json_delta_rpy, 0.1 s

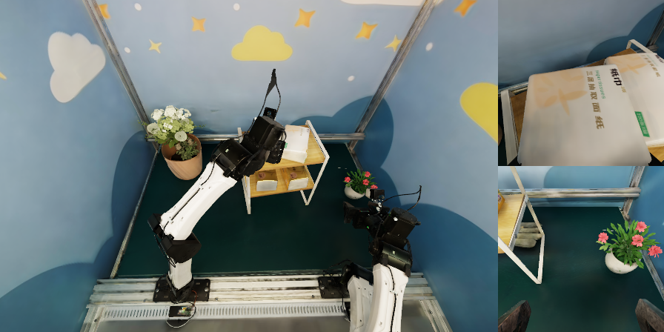R 234 -349 207, 90 -1 -43, -2 -100 0, 92. L 358 3 410, 83 -26 -49, -32 -95 -4, 77. Camera -118 75 875, 63 -3 -78, -2 -100 2

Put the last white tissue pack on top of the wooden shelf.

{"left": {"position": {"x": -0.1, "y": 0.0, "z": -0.4}, "grip": 0.41}}
